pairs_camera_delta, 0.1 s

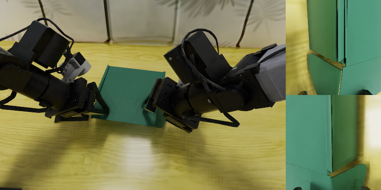R 35 34 575, -46 21 86, 81 49 32, 64. L -111 40 588, 57 40 71, 82 -26 -51, 61. Camera 514, 0 -67 -75

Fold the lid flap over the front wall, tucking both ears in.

R: position x=-8 y=+4 z=+4 rotation rx=+0.0 ry=-0.4 rz=-0.4 grip=-1 | L: position x=+11 y=-15 z=+0 rotation rx=+1.8 ry=+0.6 rz=-1.2 grip=+1
